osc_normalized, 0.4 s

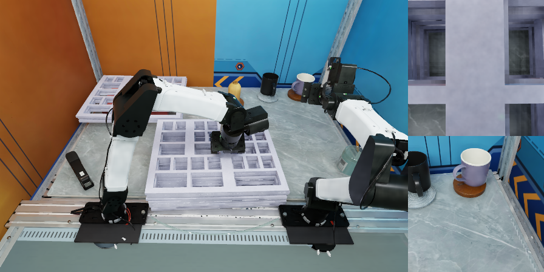R 334 -369 242, 89 -23 -39, -23 -97 4, 93. L 196 -39 92, 45 3 -89, 5 -100 -1, 61. Camera -385 33 676, 74 0 -67, 1 -100 1

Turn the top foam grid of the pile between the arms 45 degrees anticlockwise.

[0.000, 0.000, 0.000, 0.000, 0.000, 0.000, -1.00, 0.000, -0.004, -0.002, 0.000, 0.000, 0.000, -0.30]
